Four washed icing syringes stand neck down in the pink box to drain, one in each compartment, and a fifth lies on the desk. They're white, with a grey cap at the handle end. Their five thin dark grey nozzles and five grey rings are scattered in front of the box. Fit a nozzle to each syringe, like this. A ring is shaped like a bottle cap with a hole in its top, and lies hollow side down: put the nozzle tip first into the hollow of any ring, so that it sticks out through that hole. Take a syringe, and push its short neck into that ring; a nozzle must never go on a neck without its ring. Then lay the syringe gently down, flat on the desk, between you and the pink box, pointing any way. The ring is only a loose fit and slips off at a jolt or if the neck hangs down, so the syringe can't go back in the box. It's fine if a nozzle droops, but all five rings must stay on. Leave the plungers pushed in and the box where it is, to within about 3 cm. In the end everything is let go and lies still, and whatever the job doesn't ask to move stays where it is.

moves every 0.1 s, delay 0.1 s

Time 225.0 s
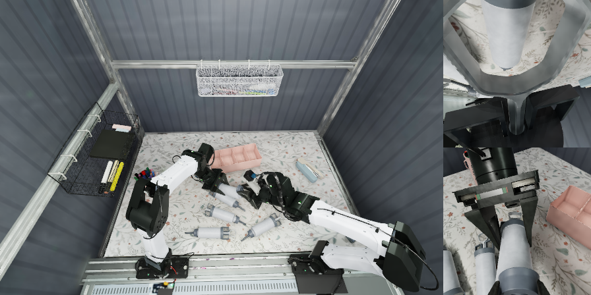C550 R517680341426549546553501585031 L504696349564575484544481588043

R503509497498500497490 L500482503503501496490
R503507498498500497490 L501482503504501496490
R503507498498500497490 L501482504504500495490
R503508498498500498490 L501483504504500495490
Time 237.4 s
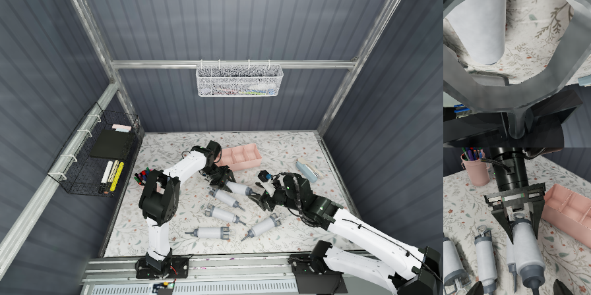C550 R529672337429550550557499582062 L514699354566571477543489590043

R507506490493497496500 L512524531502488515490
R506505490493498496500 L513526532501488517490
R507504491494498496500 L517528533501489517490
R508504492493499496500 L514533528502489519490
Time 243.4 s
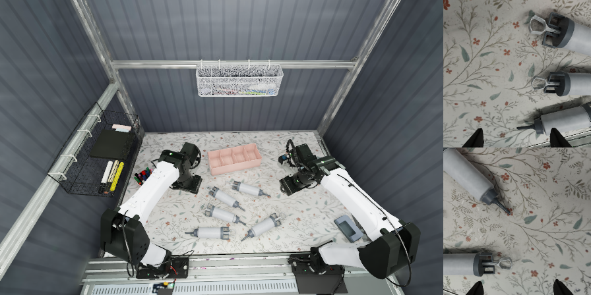C550 R568684347488596526589499545062 L467688345507599512596497472057

R506504485490501498500 L494492495505510499500
R506504485490501498500 L492493495505510499500
R506504485490501498500 L492492494505510499500
R506504485490501498500 L494492495505509499500
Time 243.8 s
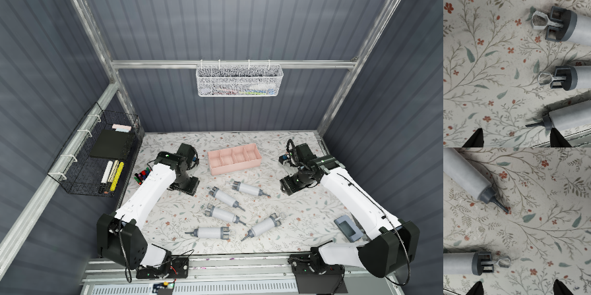C550 R568684347489596525590499544062 L464687344506599514593499464057

R505504485491500498500 L498493496504507498500
R504504485491500498500 L499495496503505498500
R504504484491500498500 L500495497503503498500
R504504484491500499500 L501495497503502498500
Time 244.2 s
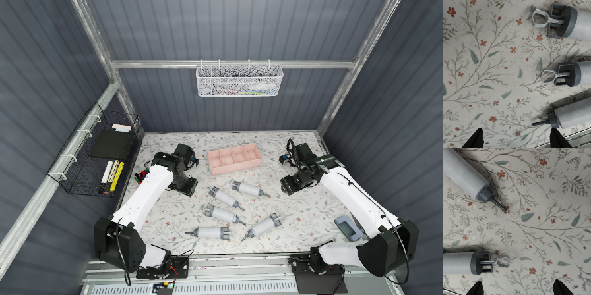C550 R569684347490597524590499543062 L462686344507599515591500459057

R503503485492500499500 L501495497503502498500
R502503488494500499500 L501495497503502498500
R501502491496500500500 L501495497503502498500
R500501494 L502497499
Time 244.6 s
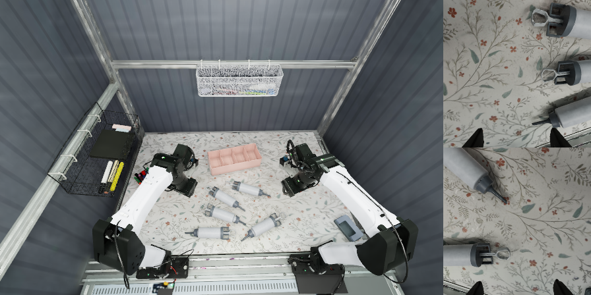C550 R570685344492598519590499543062 L462686343507598516591500458057

R499501497
hold
hold
hold
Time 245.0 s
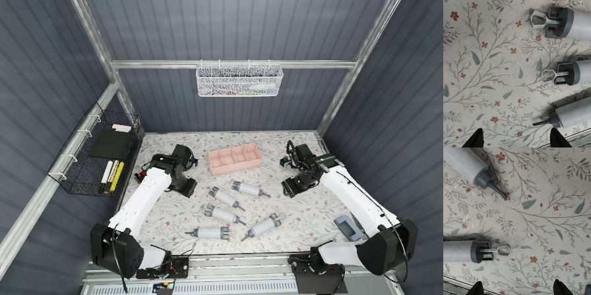C550 R570685343492598517590500543062 L462685343508598518591501458057

hold
hold
hold
hold
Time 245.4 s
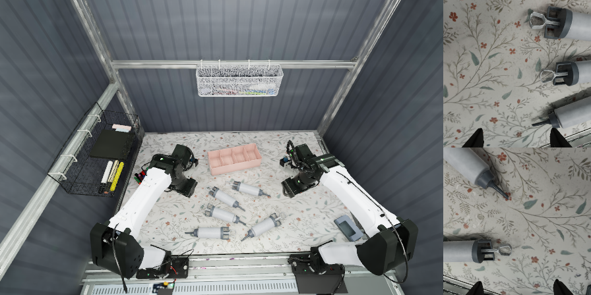C550 R570685343492598517590500543062 L462685343508598518591500458057

R495502498500497500460 L501506500498499500460
R491505496500495500460 L502512500497499501460
R480510492501490500479 L506526501494498502468
R470516487501486501500 L509537502492497503488
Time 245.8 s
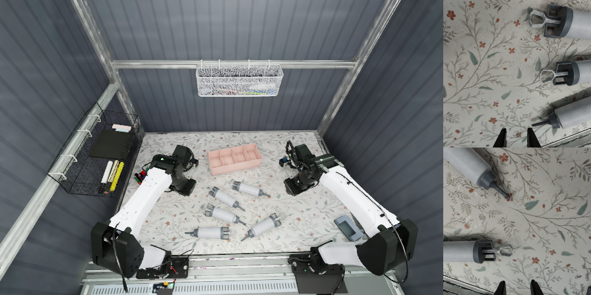C550 R569686343491598517589500545022 L463687343508598516591500458014

R474514489501488501500 L508532503493496503500
R473512490502487502500 L508532504494495504500
R470512490503486502500 L508533506495495504500
R465515487503484502500 L508538505493495504500
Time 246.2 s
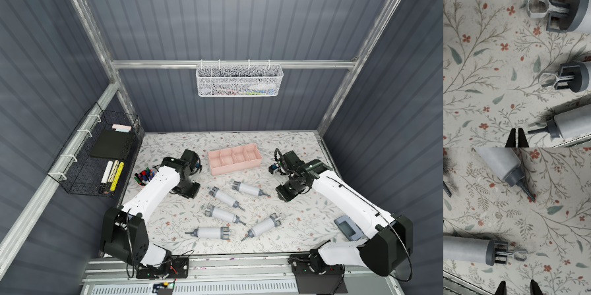C550 R560690338488598515582501557022 L465698343505600507591498459002

R463517486503483502500 L506539504494495504500
R462517487503483502500 L505535505496495504500
R463518489503483502500 L504531504497496503500
R462520488502483502500 L503528504499497503500
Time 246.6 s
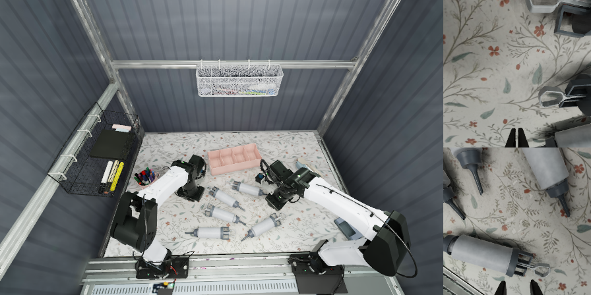C550 R549695333484598514569501572022 L468710343502600499593498462002

R462522488502483501500 L501527503500497503500
R462521488502482501500 L500524502500498502500
R463522489502482502500 L499521503
R467521490502484502500 L499519503
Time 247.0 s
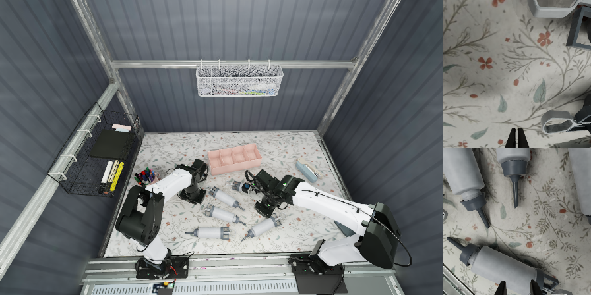C550 R537701328480597512556501583022 L468718343502600498593498464002

R471520491502486502500 L499516502
R476517492502488501500 L498513502
R482517494501490501500 L498510501
R487516496501492500500 L498509500
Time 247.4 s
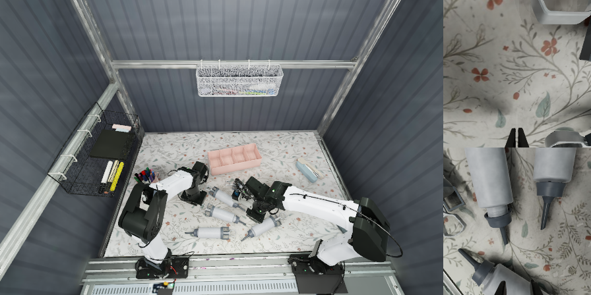C550 R529706325477597510545501590022 L469722344502600499593498464002

R490516496501493500500 L497508499499499503500
R491515496501494500500 L497507499499499503500
R492514496501494500500 L497507498499498503500
R493513496500495499500 L496507498499498503500
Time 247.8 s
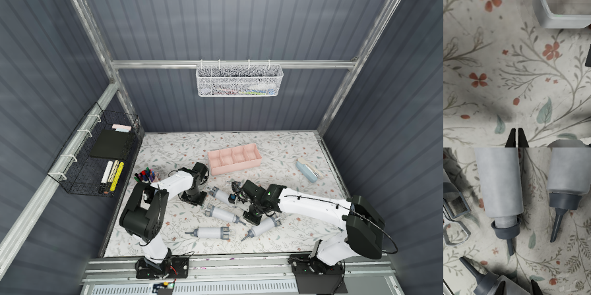C550 R526709324476597510540501591022 L469724344502600500593498464002

R494513496500495499500 L496507497498499503500
R494513496500495499500 L496506498498499503500
R496511496500495499500 L496505498498499503500
R498509497500496499500 L496504497499499503500
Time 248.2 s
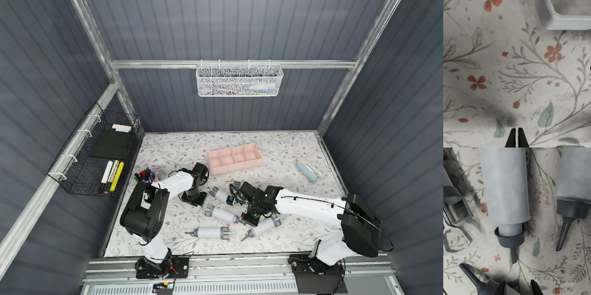C550 R524711324476596510538500592022 L469725344502600500593498464002

R499507497500497499500 L496504498499499503500
R500507497500497499500 L496504497499499503500
R501507496500497499500 L497503498
R501507496499497499500 L498502498
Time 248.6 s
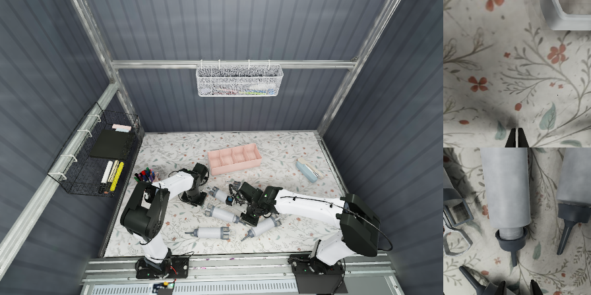C550 R523712324475596510537500593022 L468725344501600500593499464002

R501505497
R499503499
hold
hold
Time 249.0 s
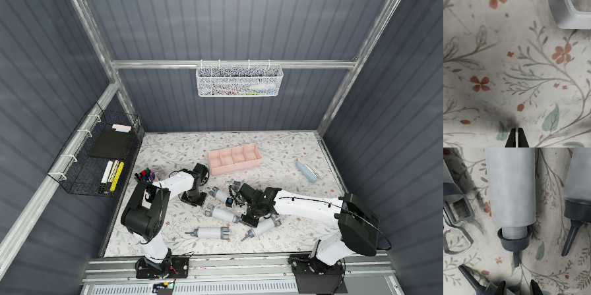C550 R523713323475597509535501594022 L468726344500600500594500465002

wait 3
R500502499
R499505499
R498512499
R497518499
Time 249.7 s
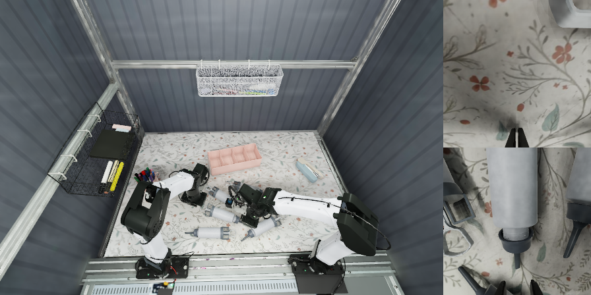C550 R523714323476597508535501594022 L468726344500600500594500465002

R497520500
R496517501
R495513503
R494507503
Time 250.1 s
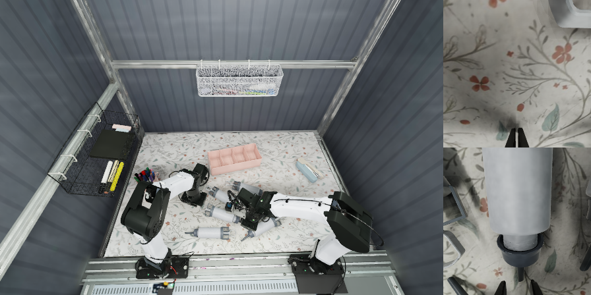C550 R524721322477597507534501594022 L468726344500600500594500465002

R494506503
R494505503
R495506503
R495505503
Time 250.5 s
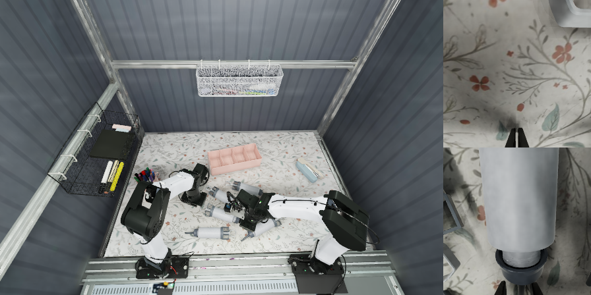C550 R522723322476597508533501594022 L468726344500600500594500465002

R493503504
R494501504
R493498504
R493495505
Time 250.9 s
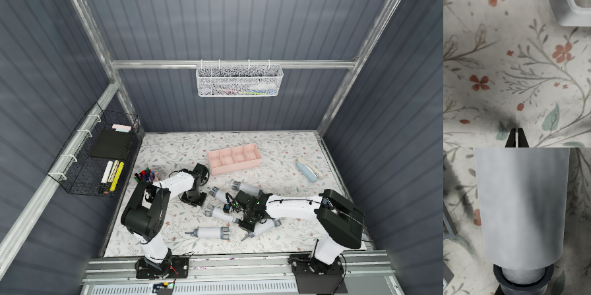C550 R522726322477597507533501594022 L468726344500600499594500465002

R493494505502502501500
R493494505502502501500
R493494506502502501500
R494494506502502501500
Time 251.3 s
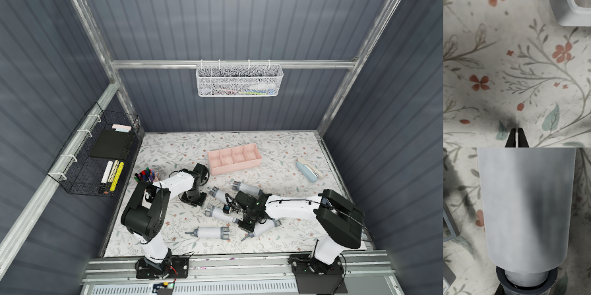C550 R521726322477597507533501594022 L468726344500600499594500465002

R496495506
R499497504
R500499502
hold
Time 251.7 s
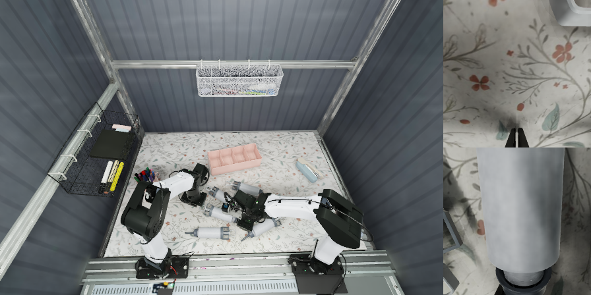C550 R520725323475597508534501594022 L468726344500600499594500465002

R500499501
R499499501
R498499501
R496500502
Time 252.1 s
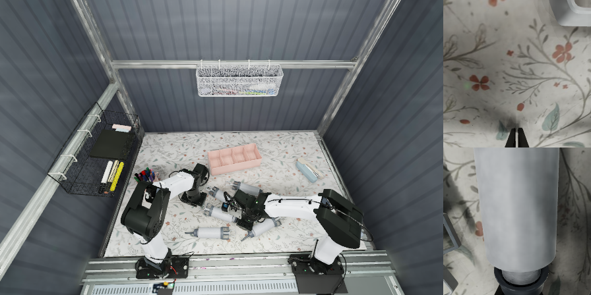C550 R519724323476597509534500594022 L468726344500600499594500465002

R494500502
R493499502
R495499501
R495499500
